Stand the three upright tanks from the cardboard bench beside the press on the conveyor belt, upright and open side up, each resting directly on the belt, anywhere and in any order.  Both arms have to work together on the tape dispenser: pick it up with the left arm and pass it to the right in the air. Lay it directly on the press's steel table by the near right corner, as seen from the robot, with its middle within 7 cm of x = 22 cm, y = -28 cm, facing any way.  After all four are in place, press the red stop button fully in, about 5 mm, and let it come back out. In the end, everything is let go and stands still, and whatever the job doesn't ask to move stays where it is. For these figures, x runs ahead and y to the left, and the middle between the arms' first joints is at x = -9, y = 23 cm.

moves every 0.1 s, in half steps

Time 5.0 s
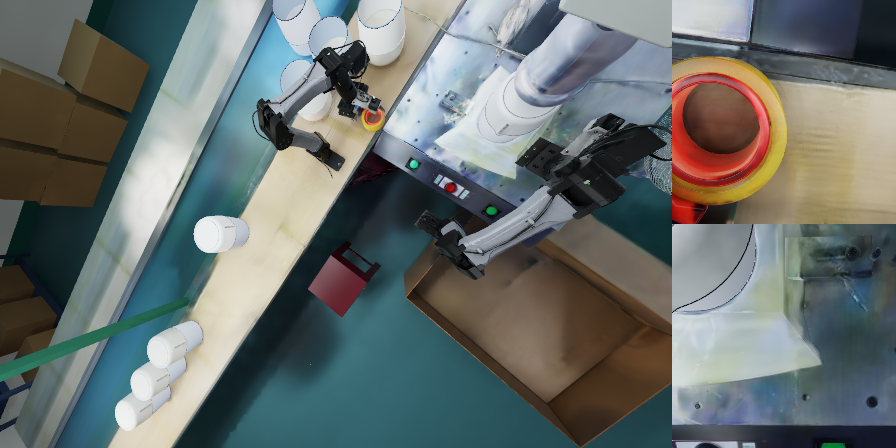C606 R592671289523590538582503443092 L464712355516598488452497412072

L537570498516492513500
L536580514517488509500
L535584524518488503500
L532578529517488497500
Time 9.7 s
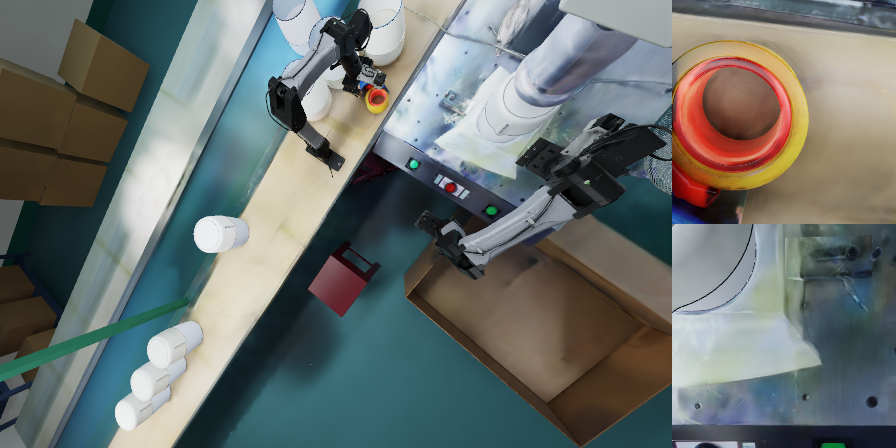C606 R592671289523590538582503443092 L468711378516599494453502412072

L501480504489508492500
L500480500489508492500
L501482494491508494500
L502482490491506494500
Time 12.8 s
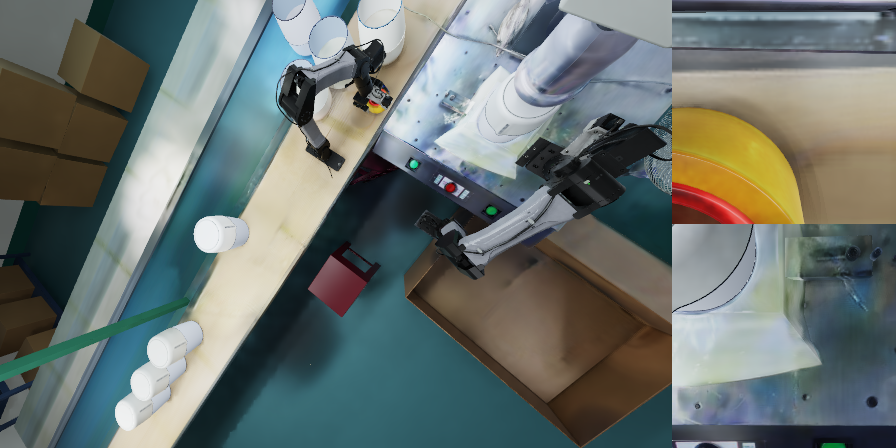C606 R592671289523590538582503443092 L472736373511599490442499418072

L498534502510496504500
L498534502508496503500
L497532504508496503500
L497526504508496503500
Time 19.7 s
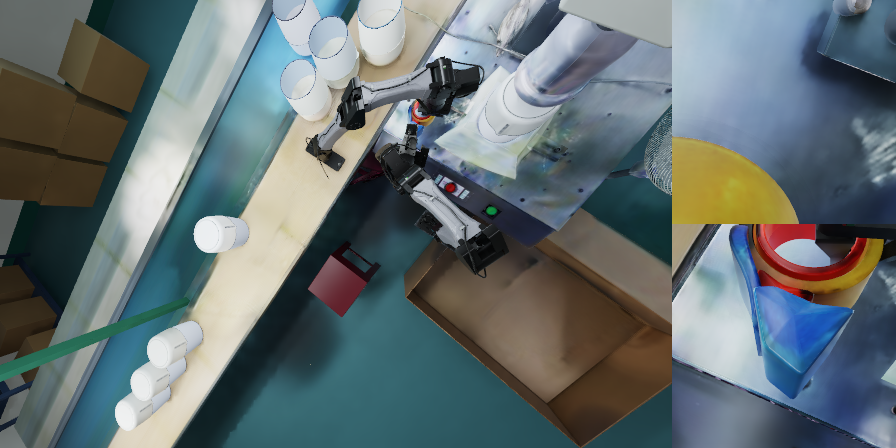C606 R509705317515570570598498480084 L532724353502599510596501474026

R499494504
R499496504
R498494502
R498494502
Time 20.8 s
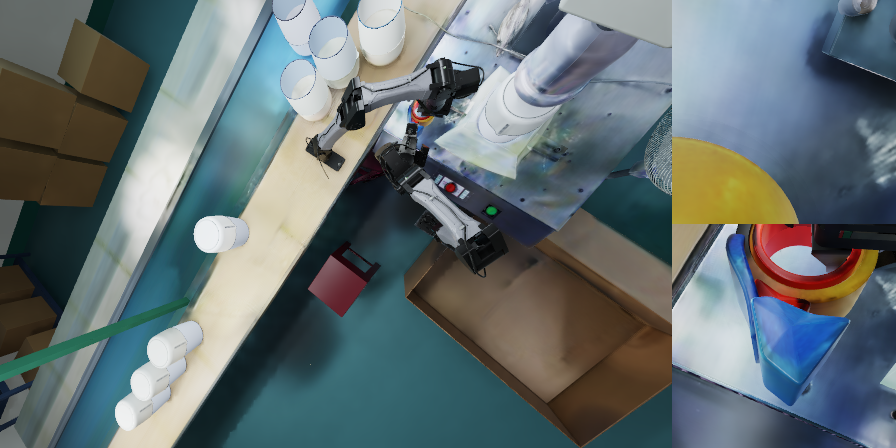C606 R509704318516569571598498480084 L532724353501599511596501474026

R529526521500472500500
R531546533498472500500
R520554542498472500500
R494550550502474502500
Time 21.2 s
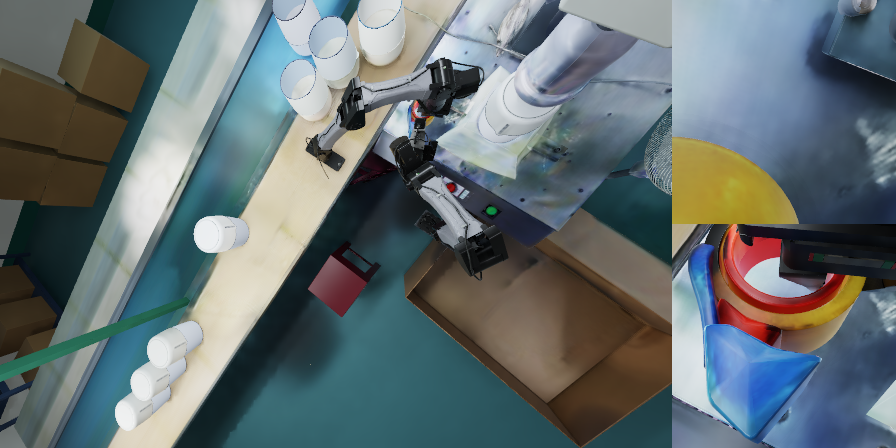C606 R516709324512569572599498486084 L532724353502599511596501474026

R486556548499480504500
R488556539498484502500
R491546529497486504500
R494540523499488504500
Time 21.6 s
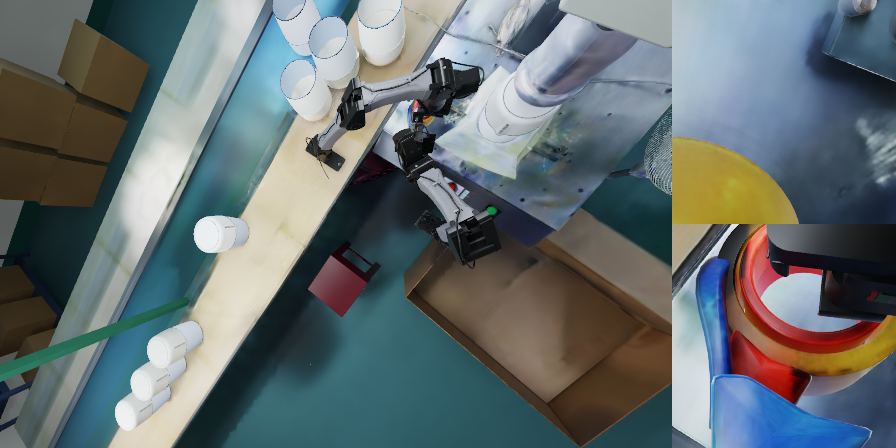C606 R515715331509569572599498490084 L532724353502599511596501474026

R497538518497490504500
R496538512496492501500
R497538508496492501500
R498530502496492501500
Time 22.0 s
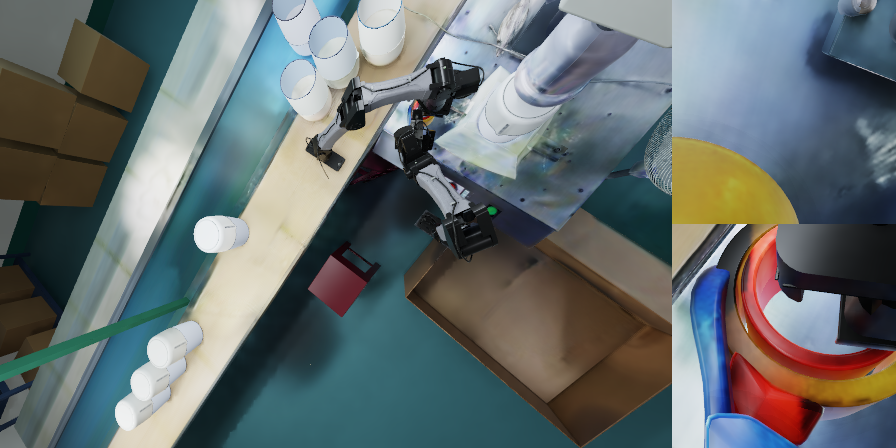C606 R514718334508568573600498491084 L532724353502599511596501474026

R499528504496492501500
R499530504496494501500
R501534506496494501500
R500530502496494501500
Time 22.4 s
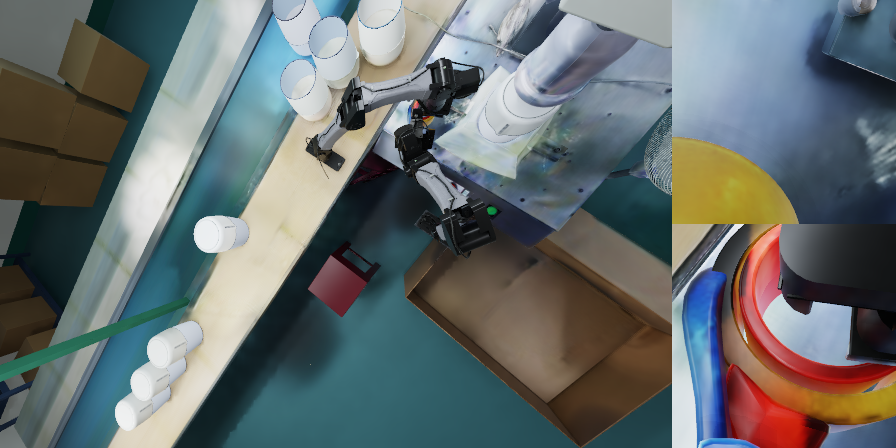C606 R515720336508568572600498491084 L532724353502599511596501474026

R500522500496492501500
R499518496495492503500
R499518496495492503500
R499518494496494501500
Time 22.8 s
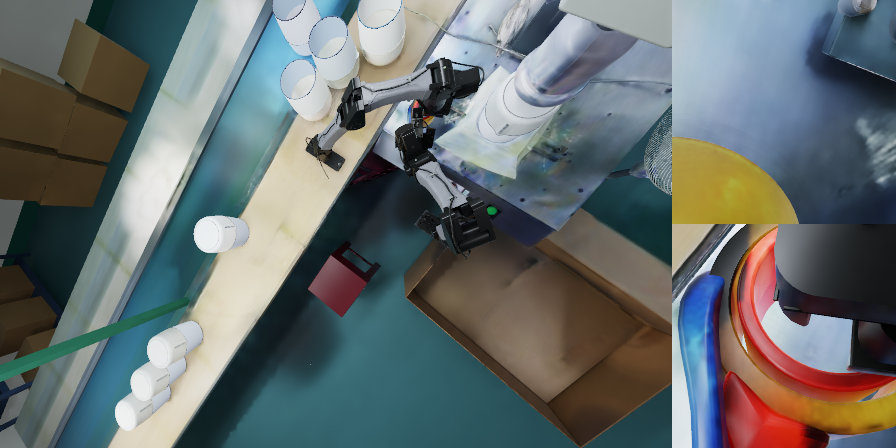C606 R515720336507568573600498491084 L532724353502599511596501474026

R499518494496494501460
R499520492496494501460
R501518492496496501460
R497516491496496501460
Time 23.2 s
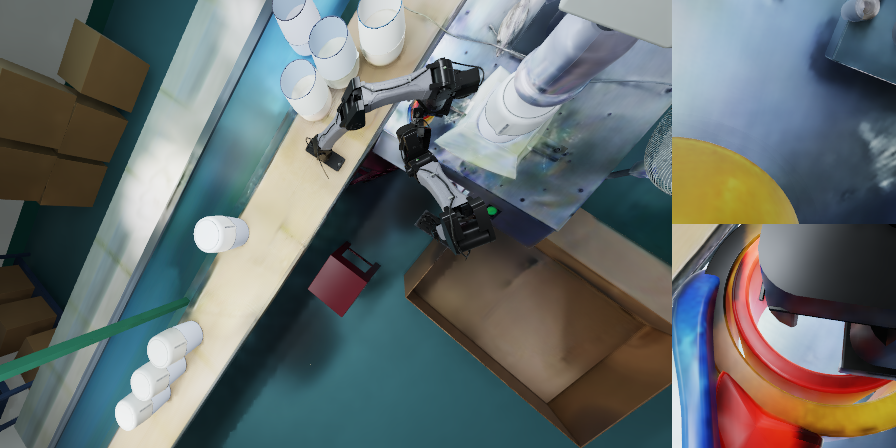C606 R515720337507568573600499492054 L532724353501599512596502474026

R498516489494496501460 L503500496
R498514489494498501460 L503500496
R498514489494498501490 L503500494
R498512489494498499490 L503498496
R498512489494498499490
R498512489494498499490
R498512489494498499490
R500512490494498499490
R500512490494498499490
R500512490494498499490
R498512489494498499490 L500498498498500500540
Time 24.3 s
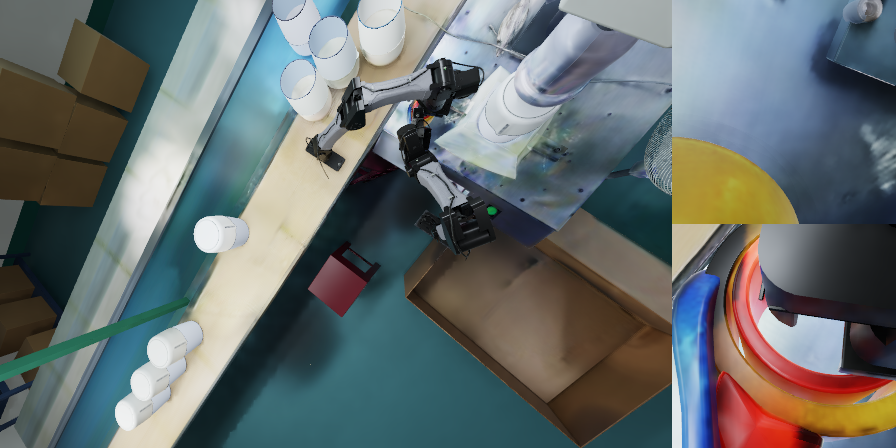C606 R515721337506568573600499493054 L532724353501599512597502474030

R498512489494498499490 L502498498498500500540
R499508492 L500498500500500500538
R502480512506504499490 L495504503502500502508
R502460527516506501490 L491508505
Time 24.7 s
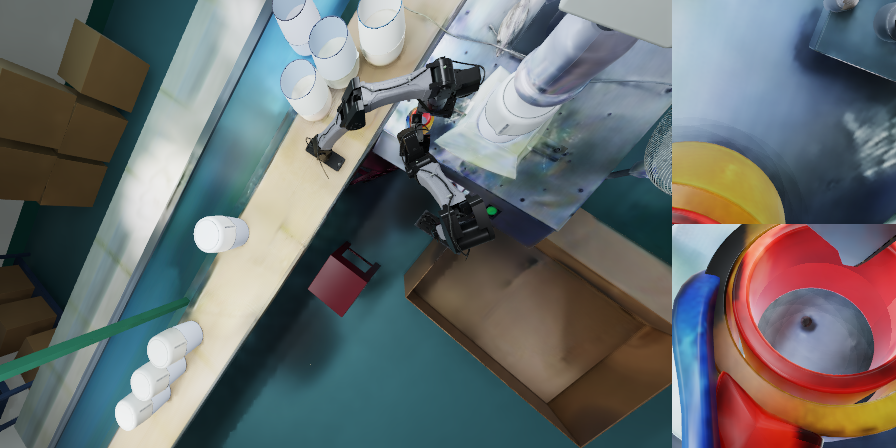C606 R515727332504575566600498497054 L533723352503599510597499474071

R502458527516506501490 L491508505
R502460527516506501490 L491508505
R502460527516506501490 L493508505
R500468524516506503490 L494478509504500499500
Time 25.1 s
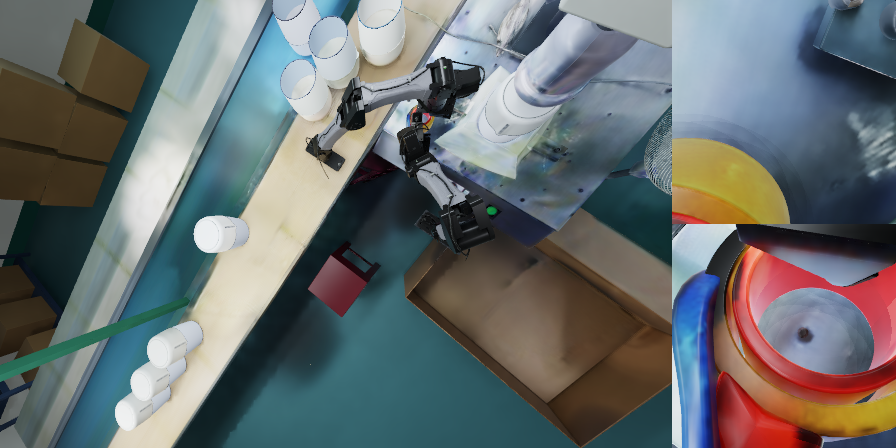C606 R515725334505573568600498495054 L533724352503600510597500474071

R501478518512504502490 L497446516505500493500
R505490505508504501490 L485426530506498489500
R509496493506502501490 L472406546508498487500
R512500488 L461398552508498487500
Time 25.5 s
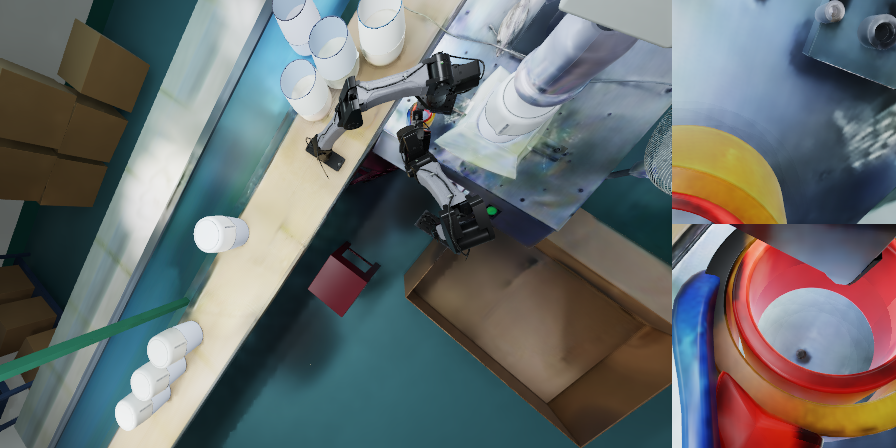C606 R515724335505571571600498494054 L533717354508599511596495474071

R530498462504504501490 L447408566508496489500
R546498439502506500490 L438428569507496493500
R558496426502508500490 L433446566507496497500
R563496423502510500490 L433452564507496497500
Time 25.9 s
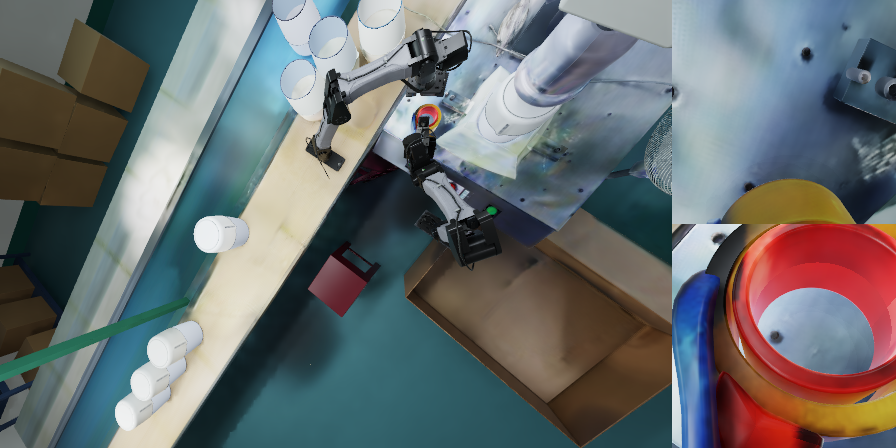C606 R520721329506567574600500492054 L524706364512598513597491478071

R566506417498510498490 L435450562509496497500
R567516414492508497490 L438448561509498495500
R569522412491512494490 L434448558509498493475
R571526412489514494490 L426452557509498493475
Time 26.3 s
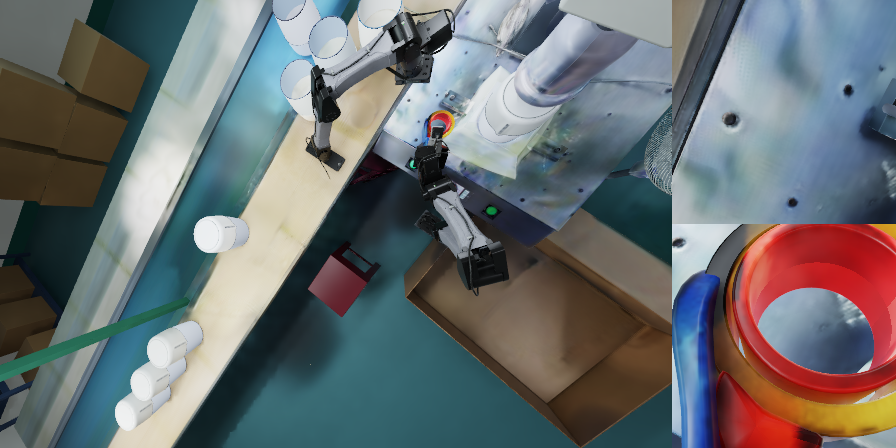C606 R529717319509564577599502486054 L514700372513598516598490482053

R569532412486514496490 L428452555509496493487
R575536415485518495490 L431452554511496492500
R577538415485520495490 L431454552511496492500
R574540417483520495490 L432458548511498494500
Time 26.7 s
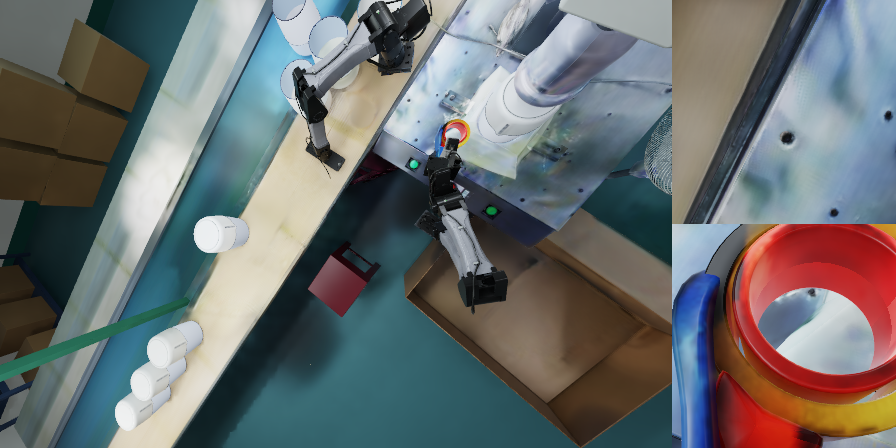C606 R540715309516562577597503477054 L502694380514597519598488486047

R576544417482524497490 L432458548513498492500
R576546417480526497490 L430460547513498492500
R574548419480526497490 L428462543513498494500
R573550423480526499490 L428460543513496492500
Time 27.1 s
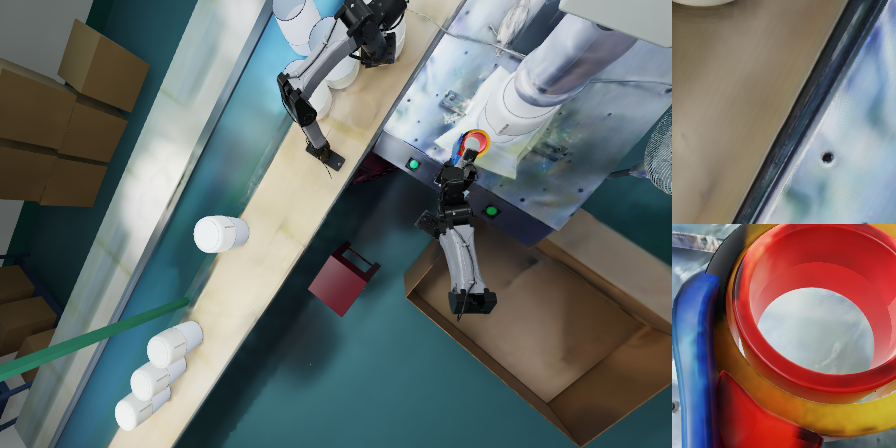C606 R552714300529561573592503461054 L489689386515596523599487489047

R573550425480526499490 L427462539513496492500
R568552430480522501490 L426466535513496494500
R561552437479518503490 L426468531515496494500
R556552442481514507490 L425470528515498494500
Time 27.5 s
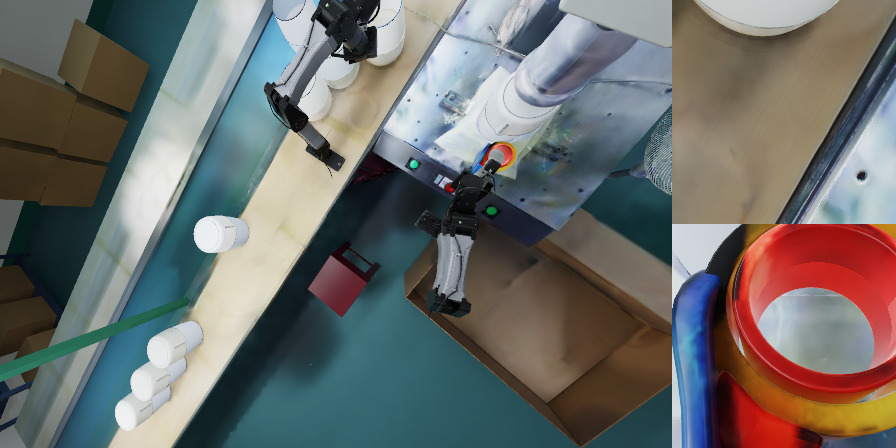C606 R567714291545561565582501442054 L476685390515595528599486494047

R551550449483512507490 L423472526515498494500
R549548457484510510490 L421472524517496495500
R548546465488506510490 L424474520517496495500
R547542471491506509490 L426476516517498497500
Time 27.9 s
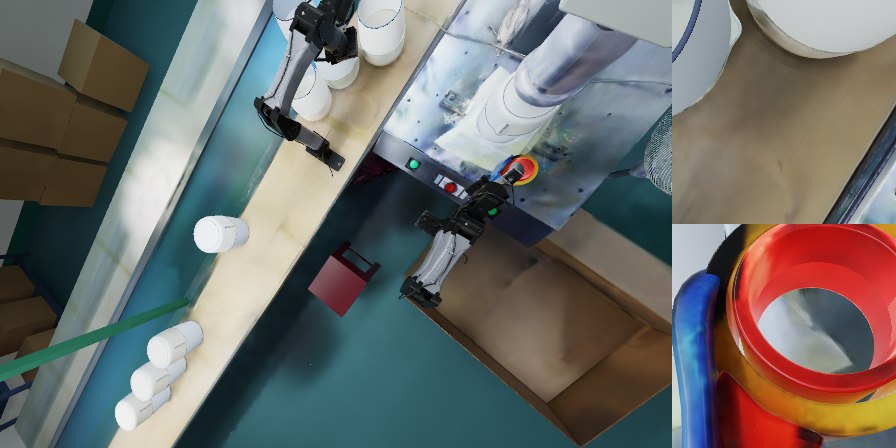C606 R581716282556564553569498428054 L461682393513593534599486499047

R552538482495504507490 L424478516518496499500
R554534492499504508490 L423480512518496499500
R559526499503504507490 L423482510518496501500
R564518502506506503490 L422482508518496501500
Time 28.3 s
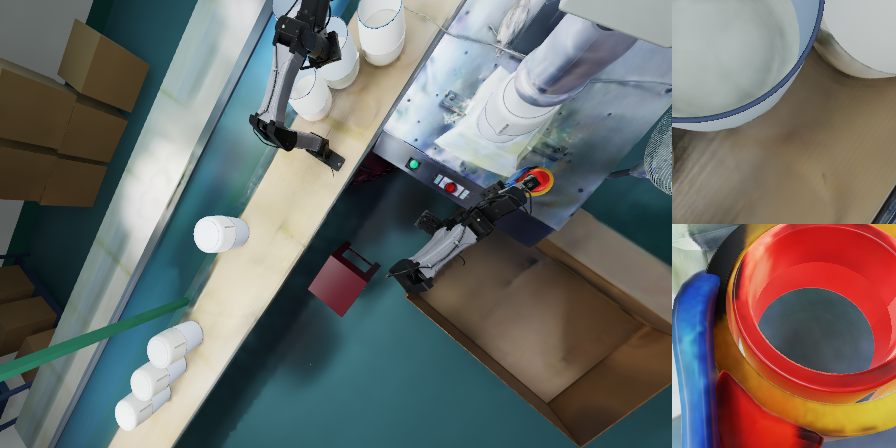C606 R592720276560569541559497420054 L447680393510591540599488505047

R570510505508506499490 L424484506518496503500
R574502508511506498490 L424486504518496503500
R580494507511508494490 L425486498517494505500
R586486508511510492490 L424488496519494507500
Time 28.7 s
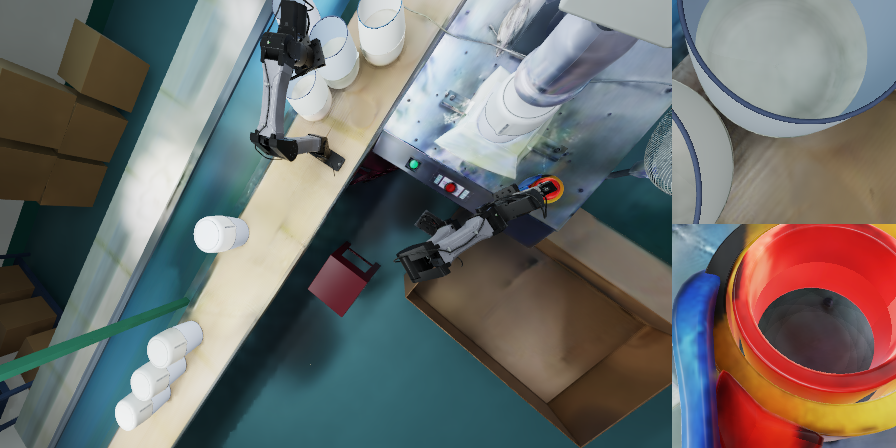C606 R603726272560573532550497413054 L432680391503589545599491512047

R591474511514510488490 L426490494517494509500
R577494514514506488490 L424490492516494511500
R556520515514502490490 L422490492516494513500
R538540516511500492490 L425492490514494512500
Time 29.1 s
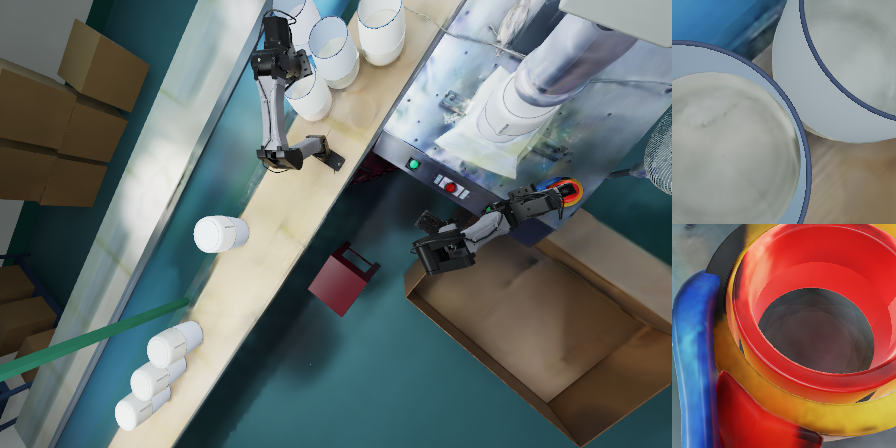C606 R614727272565570528542497410054 L418680386494588548598496520047

R520536515509496493490 L425492488514494514500
R504530511509496495490 L427492486514494514500
R498516510509494497490 L433492489512494516500
R494512509508494499490 L454490499512500512500
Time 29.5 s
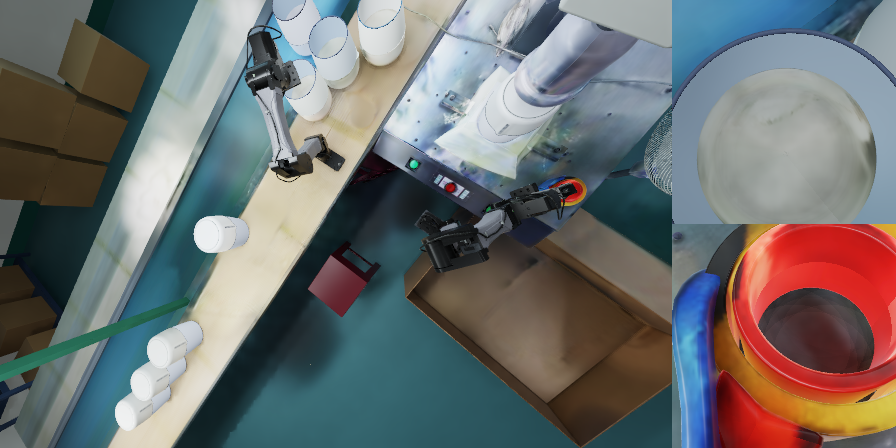C606 R617730273568568529542497409054 L405681381483586548596503529047

R491518507506494501490 L463490502510502512500
R487524508506494503490 L467490505511502510500
R485526506505494505490 L467490503511500510500
R483528505505494507490 L471488505511500508500
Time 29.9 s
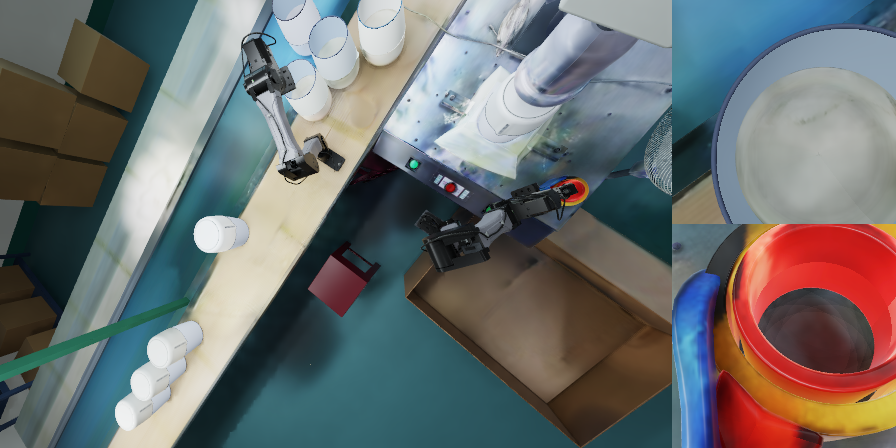C606 R618730273569566529541497409054 L399682378477585547594507532047

R483526505503494507490 L476488508511502508500
R483526505503494507490 L478486511511502506500
R483526505503494507490 L482488511511504506500
R483526505505494507490 L482488513511502506500
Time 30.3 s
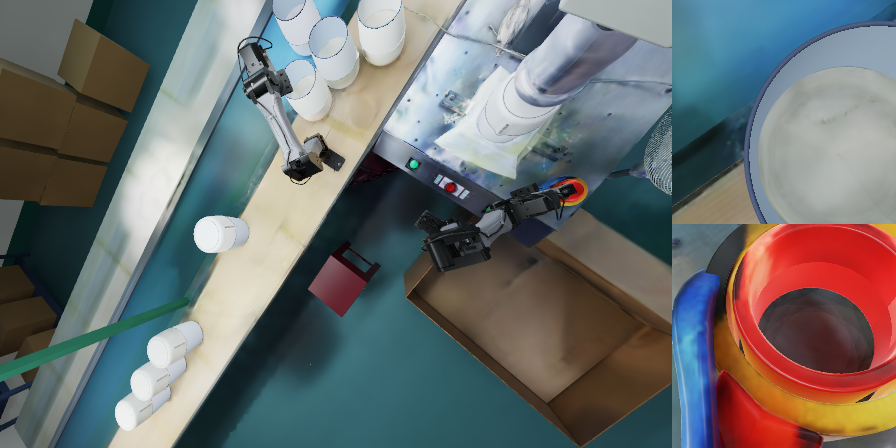C606 R617731273568567529542497409054 L396682376474585546593510534047

R485522506505494505490 L484488514511502506500
R491514507504494503490 L484486514511502506500
R493508507504496503490 L488486514512504504500
R493508505 L491486517512504504500
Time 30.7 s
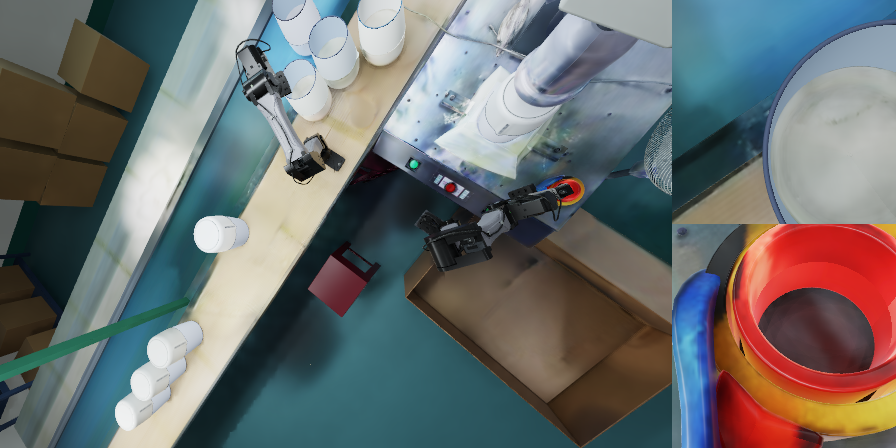C606 R617732273568566531543499410053 L394682375472584546593511535047

R493508503 L495486519512504504500
R494508501 L497486520512504502500
R494508501 L497486520512504502500
R494508501 L497486520512504502500
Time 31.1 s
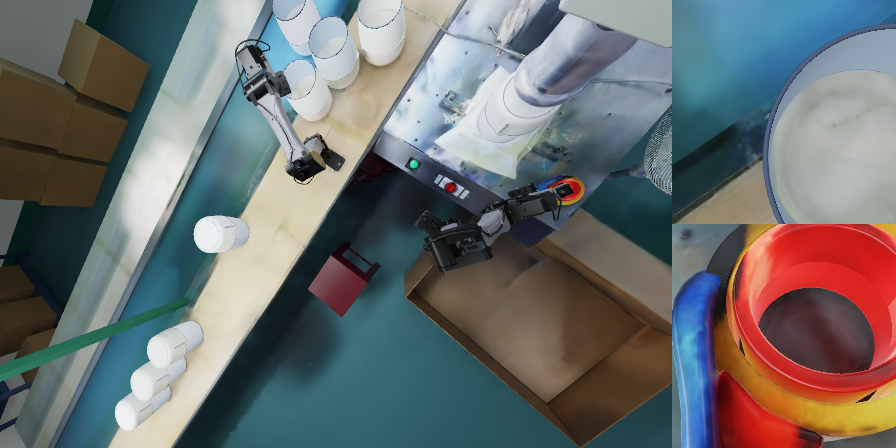C606 R616732273568566532544499410053 L394682376472584548593511535047

R494508499 L497488516510504502500
R494508499 L498490510508502501500
R494508499 L499494506
R494508499
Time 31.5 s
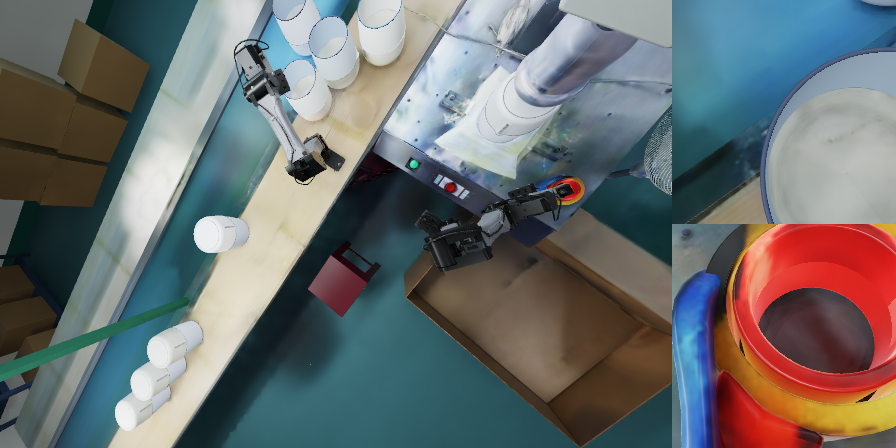C606 R616732273568566532544499410053 L394680378472581551593510534047

R494508499
R494508499
R494508499
R494508499
R494508499
R494508499
R494508501
R494508499
R494508499
R494508499 L493526505488498496500
R494508499 L486550512479496495500
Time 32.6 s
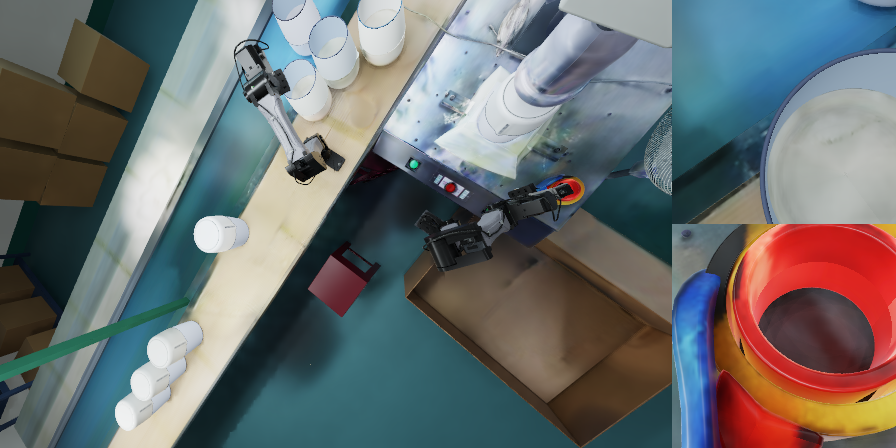C606 R616732273568566532543499410053 L394682378473582550594510534047

R494508499499498504528 L478570521477494494500
R494508499497498504528 L473582528479494495500
R496508499497500504524 L470578536490494498500
R505494495 L467570541
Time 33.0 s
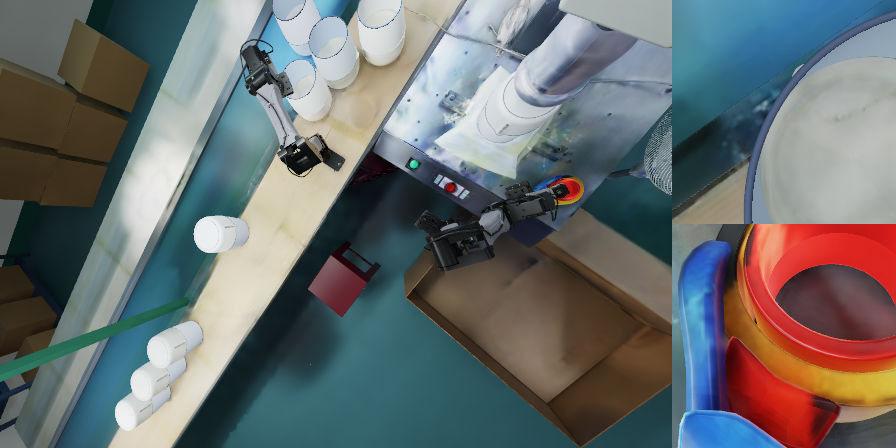C606 R614735274564569534545502411080 L391696381478589539594509534047

R511486496497504493500 L464562545505496507500
R513486494497504493500 L463562551505498507500
R506464491497504493500 L471540540505498507500
R498444489497502493500 L479514529505498507500
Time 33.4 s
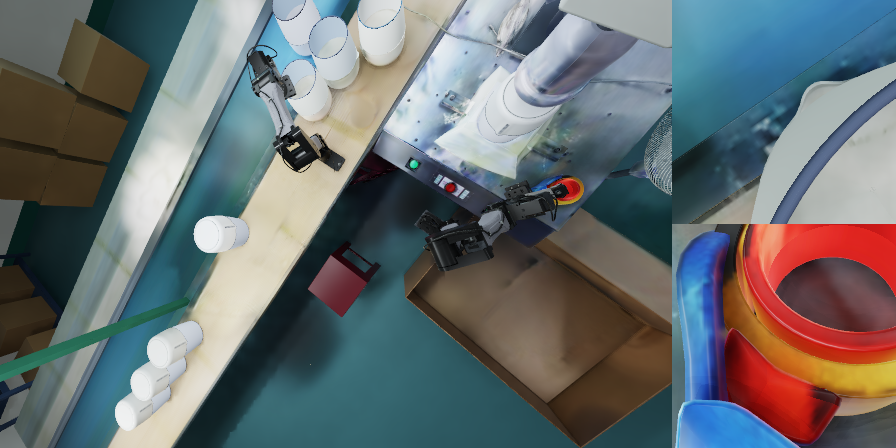C606 R613734273563570534545502411080 L388707386477589538593509535047

R492416487497502493500 L485494518505498507500
R490398486497502493500 L488494510503498507500
R486412486 L491496505
R479422482491502507500 L491498503
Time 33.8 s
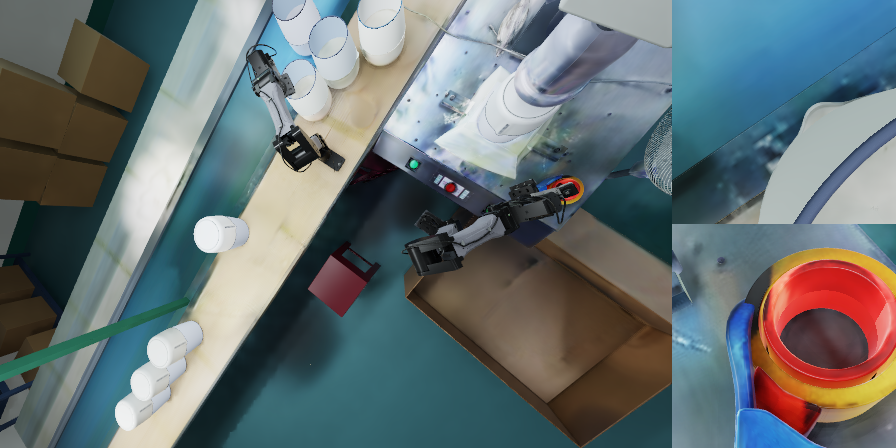C606 R612720273566566535545502411080 L387706388476588541593509535047

R475432480488502512500 L494500501
R479430480488502514500 L496500499
R482448483491502509500 L496500499
R484458483490502511500
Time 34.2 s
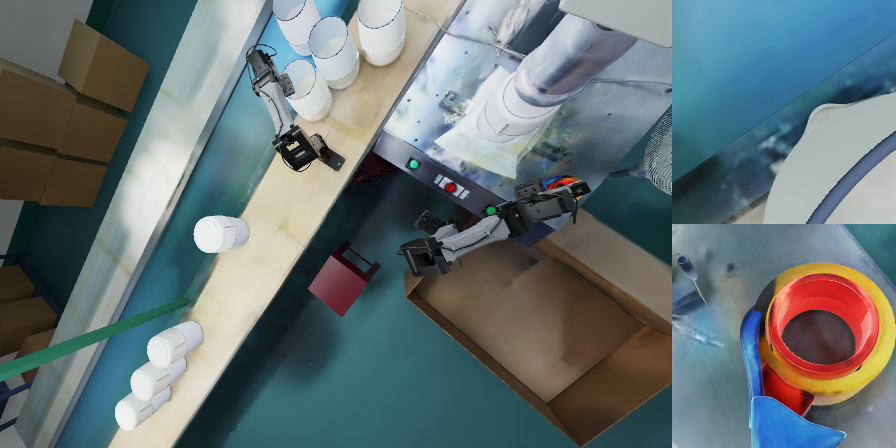C606 R610711272562571533545502411080 L387706388475588540593510535047

R484464483490502513500
R492454487491502509500
R496456489491502507500
R496470489491502509500
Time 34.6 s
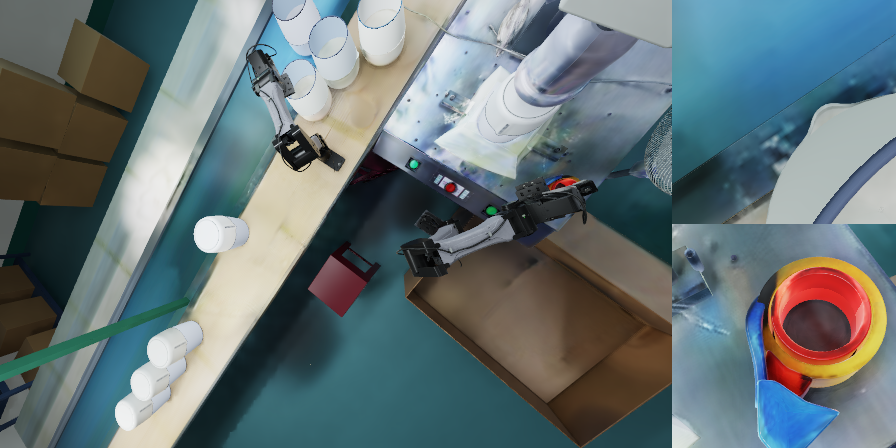C606 R608705271558575531545502411080 L386706388475588540593511536047

R496476489491502507500
R498474489491502505500
R499472492493502503500
R501470492493502503500
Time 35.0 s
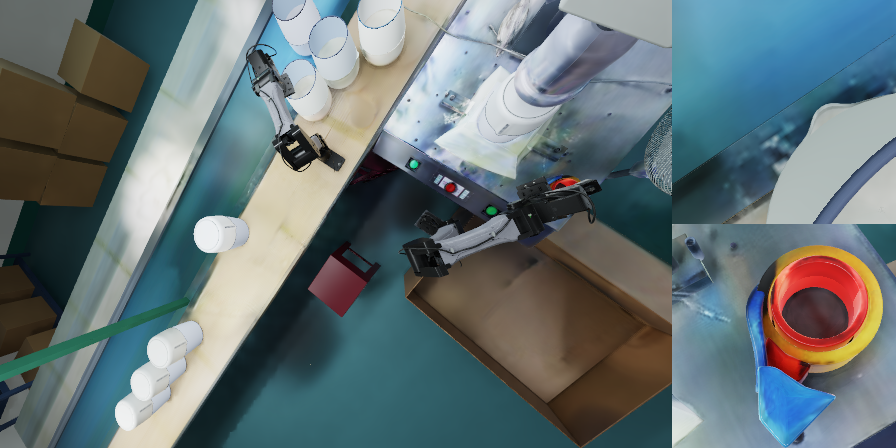C606 R607703270555578530545502411080 L386706388475588540593511536047

R501474492494502501500
R503480492
R503486492
R505486493
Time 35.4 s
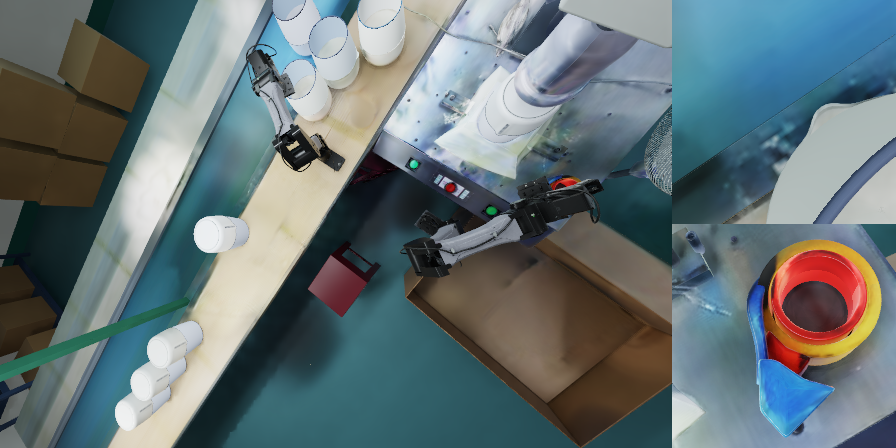C606 R606702270553580529545502411080 L386706388475588540593511536047

R507484495
R509484495
R509486495
R507490497
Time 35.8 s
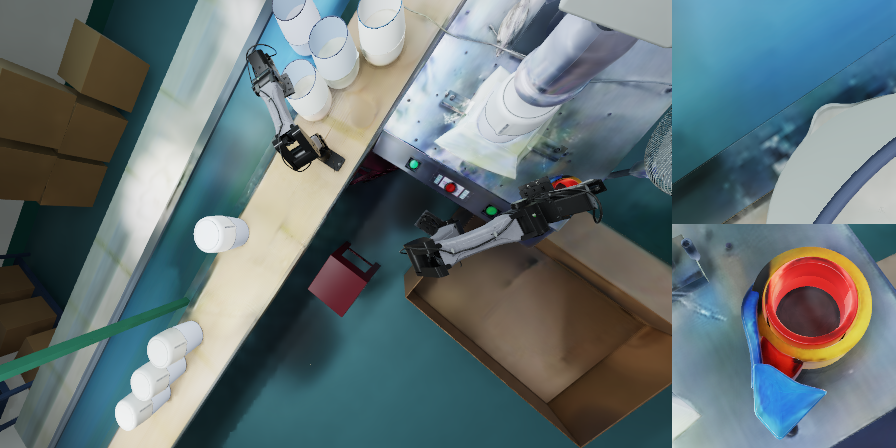C606 R607700269555579528544501410080 L386706388475588540593511536047

R502496498
hold
hold
hold
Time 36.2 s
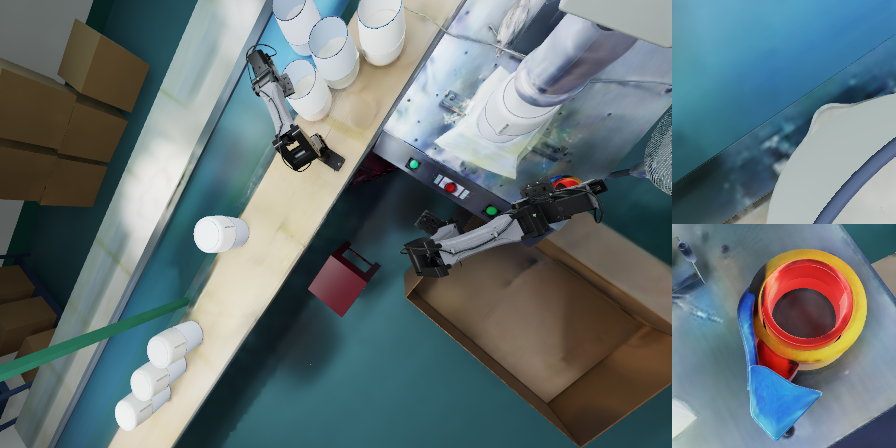C606 R607700269555579527543500410080 L386706388474588540593511536047

L500498500500500500460
L500498500500500500460
L500498500500500500474
L502500500500502498490
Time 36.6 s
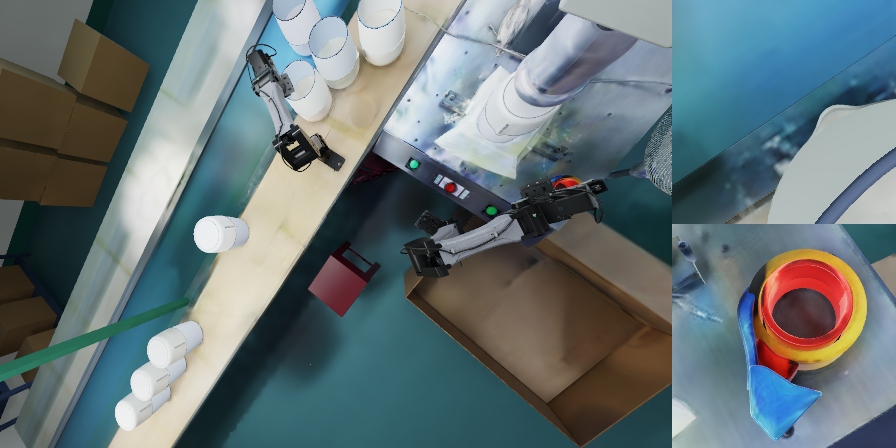C606 R607700269555579527544500410080 L386706388474588540593511536010

L502500500500500498491
L502498500500502498491
L500478500
L498458500
L490438496502500498491
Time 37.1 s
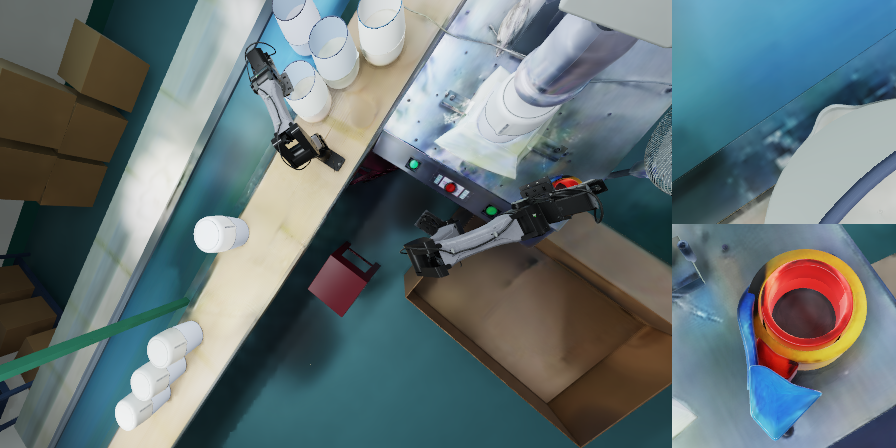C606 R607700269555579527544500410080 L386705387475589537593512535010

L485422493508496499491
L467434480510486500491
L455454464506478499491
L447476453505474497491
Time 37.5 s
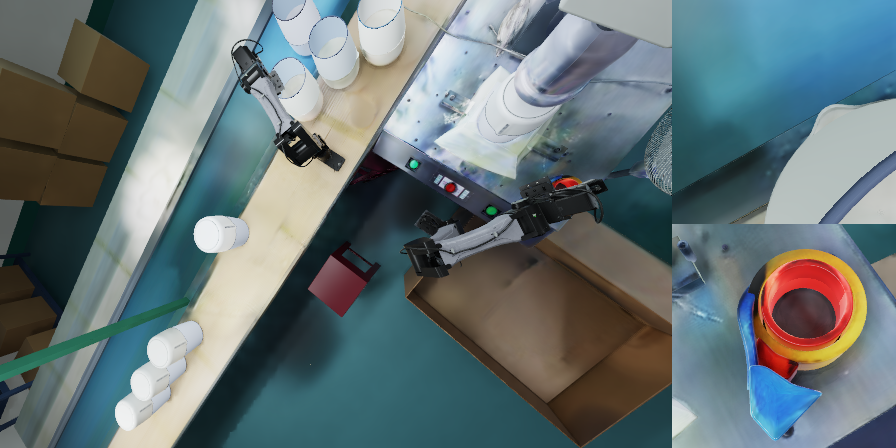C606 R607700269555579527544500410080 L378697383469588535588513545010

L445482453505472497491
L444482457507474497491
L443478462509474497491
L441476464510476500491
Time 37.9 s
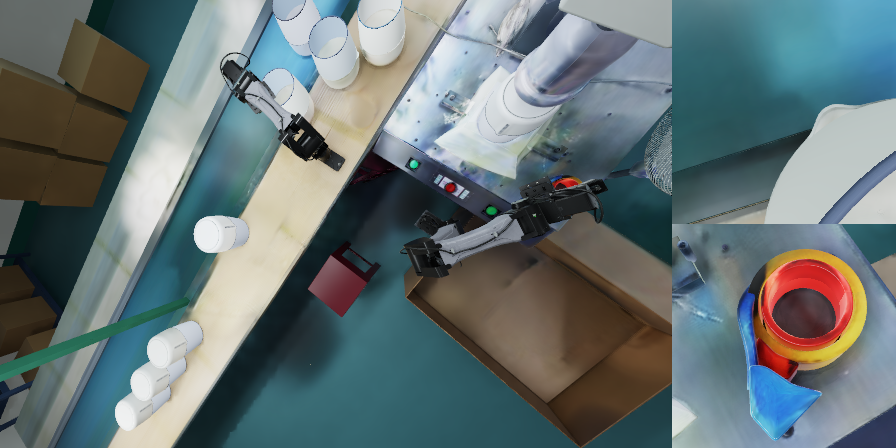C606 R607700269555579527544500410080 L367698373464590525578514561010

L441476466512476500491
L440476468512476502491
L438476470514476502491
L434474471514476504491
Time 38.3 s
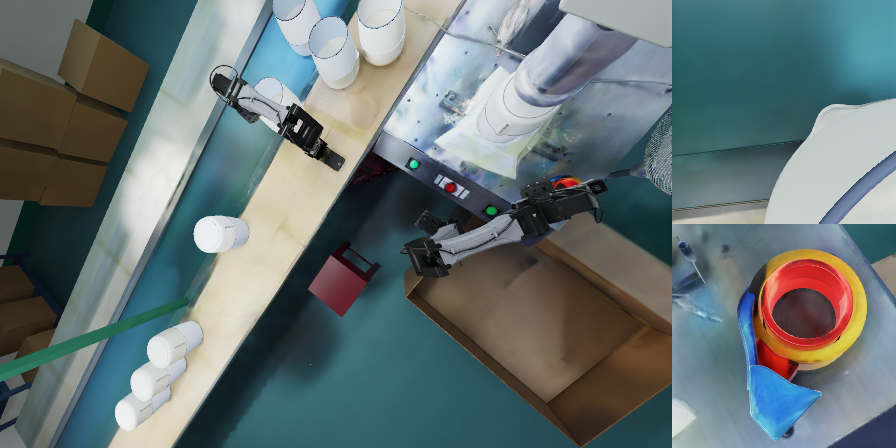C606 R607700269555579527544500410080 L357699364462591517566513574010

L429472472513476506491
L425470476515476508491
L421468475515476510491
L417468474515474510491
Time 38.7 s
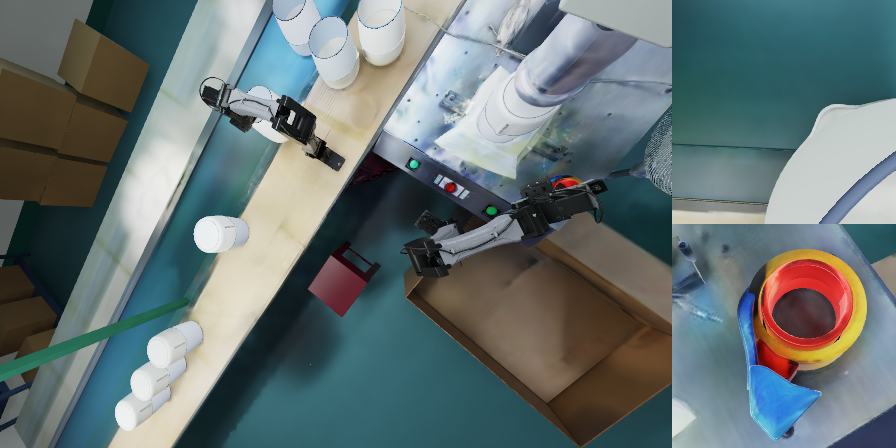C606 R607700269555579527544500410080 L347699356462592510553513584010

L415468474514474512491
L415468474512474512491
L416470470512472512491
L412468468512472514491
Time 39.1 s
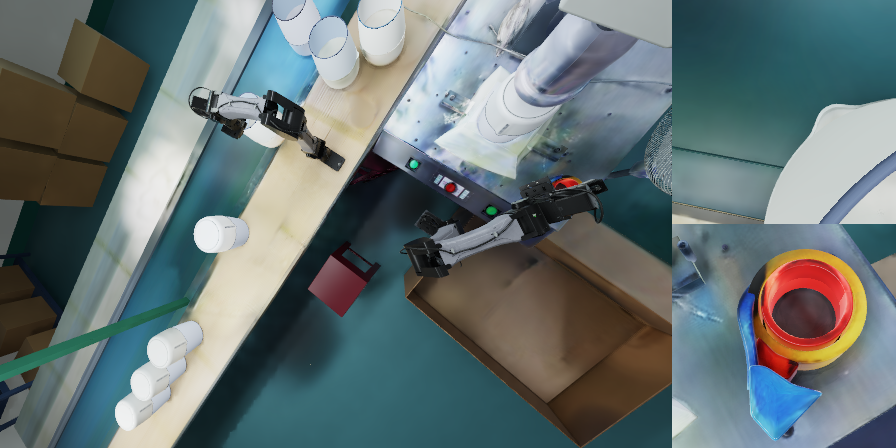C606 R607700269555579527544500410080 L336699349461592505542512590010

L410470465512470514491
L410468465510470514491
L408468465510470516491
L409468463508470515491
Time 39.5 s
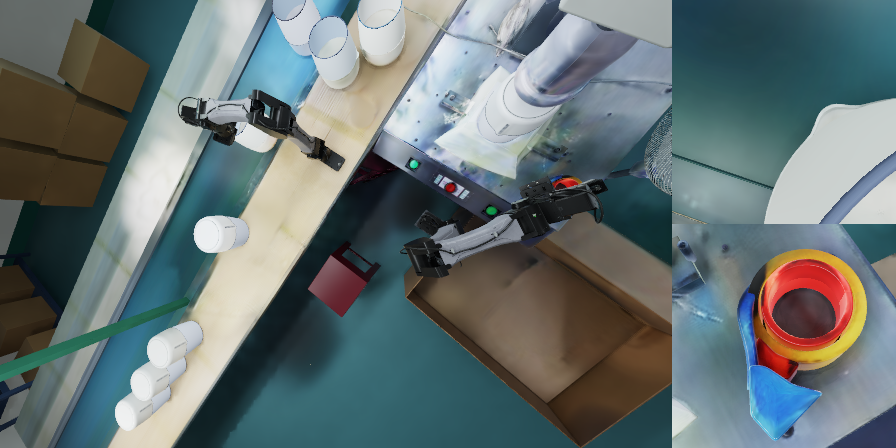C606 R607700269555579527544500410080 L324699342460592501529512595010

L409470459508468515491
L409476459506468515491
L411482459506468513491
L417488462506472513491
